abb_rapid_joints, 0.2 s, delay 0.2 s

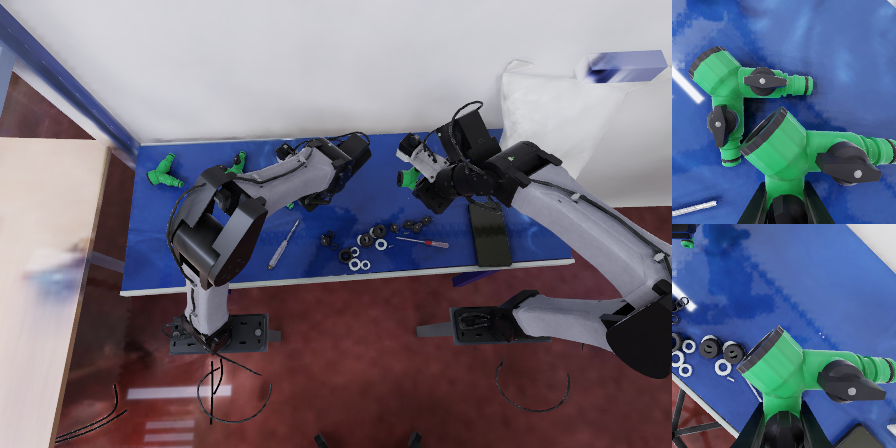R joints 29 80 63 -50 -6 -15, 270 -133 151, 28 29 -91, 72 -70 0, 22. L joints -43 116 81 -55 -25 -88, 323 113 45, 28 32 -90, 71 -70 -2, 22. Camera -19 53 802, 32 -1 -95, -3 -100 0
T_ROB_R: MoveAbsJ [29.2,79.7,63.0,-49.5,-6.1,-15.3], vmax, fine, tool0;
T_ROB_R: g_MoveTo 21.7;
T_ROB_L: MoveAbsJ [-42.9,116.2,81.2,-54.9,-24.6,-88.4], vmax, fine, tool0;
T_ROB_L: g_MoveTo 21.9;

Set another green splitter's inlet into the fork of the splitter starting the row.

T_ROB_R: g_MoveTo 0.0;
T_ROB_L: MoveAbsJ [-41.2,117.1,76.8,-49.1,-22.8,-87.7], vmax, fine, tool0;
T_ROB_L: g_MoveTo 0.0;
